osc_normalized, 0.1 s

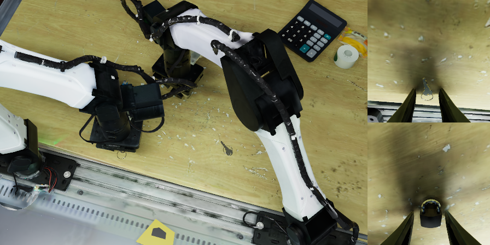R 274 39 13, -1 -1 -100, -29 -96 1, 53. L 94 120 13, -1 0 -100, 15 -99 0, 37. Camera -207 -111 854, 42 12 -90, 27 -96 0

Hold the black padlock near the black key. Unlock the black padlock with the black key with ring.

[0.001, 0.003, 0.001, 0.000, 0.000, 0.000, -0.16, 0.000, -0.001, 0.002, 0.000, 0.000, 0.000, 0.19]
